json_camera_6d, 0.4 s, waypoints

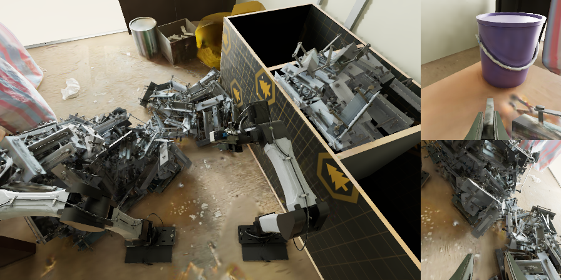R 16 5 765, -85 16 50, -11 -99 13, 33. L -775 137 589, -91 -18 36, 36 -77 52, 12. Camera 964, 1 -56 -83
{"right": {"position": [0.016, 0.005, 0.765], "rotation": [-0.509, -0.050, -0.859, -0.114, -0.986, 0.125], "gripper": 0.033}, "left": {"position": [-0.775, 0.137, 0.589], "rotation": [-0.183, -0.609, -0.772, 0.363, -0.771, 0.523], "gripper": 0.012}}

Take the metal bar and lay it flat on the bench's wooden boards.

{"right": {"position": [0.016, 0.005, 0.765], "rotation": [-0.509, -0.050, -0.859, -0.114, -0.986, 0.125], "gripper": 0.034}, "left": {"position": [-0.779, 0.168, 0.597], "rotation": [-0.343, -0.594, -0.728, 0.261, -0.805, 0.533], "gripper": 0.007}}
